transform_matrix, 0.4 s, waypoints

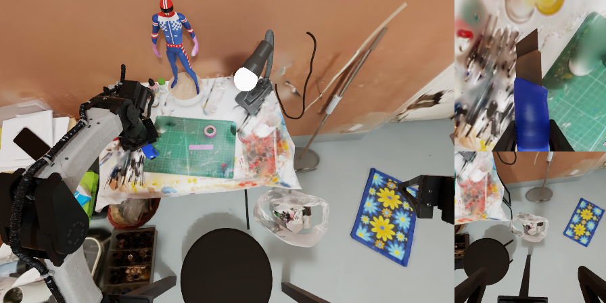R 277 -348 313, 47 3 -88, 3 -100 -1, 94. L 465 294 62, 17 13 -98, 51 -86 -3, 33. Camera 156 14 712, 41 2 -91, 5 -100 0
right matrix: 0.884 0.029 0.467 0.277 0.019 -0.999 0.026 -0.348 0.468 -0.014 -0.884 0.313; gripper: 0.094
left matrix: 0.843 0.511 0.168 0.465 0.494 -0.859 0.133 0.294 0.212 -0.029 -0.977 0.062; gripper: 0.033

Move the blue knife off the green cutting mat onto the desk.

left matrix: 0.969 0.140 0.206 0.468 0.139 -0.990 0.022 0.374 0.207 0.007 -0.978 0.067; gripper: 0.018
